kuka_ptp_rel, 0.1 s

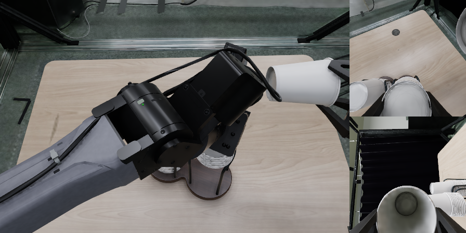R joints -15 68 46 20 -70 88, 334 -229 316, 56 83 0, -1 1 -100, 76. L joints -57 105 110 -54 -20 -23, 312 -62 262, 62 -31 -72, -45 -89 -1, 50. Camera 5 -3 718, 56 3 -83, 1 -100 -3

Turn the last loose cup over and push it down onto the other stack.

R: PTP_REL {A1 -0.05, A2 0.07, A3 0.07, A4 -0.02, A5 0.01, A6 0.00}
R: GRIP(73.9)
L: GRIP(46.0)
